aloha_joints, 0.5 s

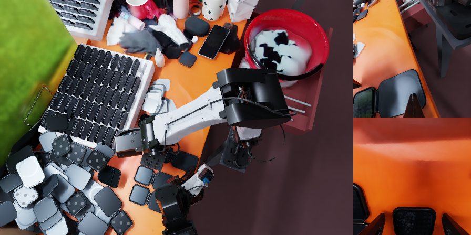R joints 30 99 53 -43 0 29, 241 -80 13, 2 1 -100, 2 -100 -1, 77. L joints -50 89 14 31 31 51, 123 -59 20, 1 -80 -59, -91 24 -35, 0. Camera 146 7 770, 11 -28 -96, -93 -36 0
[-0.869, 1.550, 0.236, 0.547, 0.537, 0.894, 0.00, 0.526, 1.730, 0.923, -0.747, 0.005, 0.505, 0.82]

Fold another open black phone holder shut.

[-0.861, 1.586, 0.197, 0.632, 0.547, 0.901, 0.00, 0.525, 1.733, 0.905, -0.734, 0.008, 0.505, 0.48]
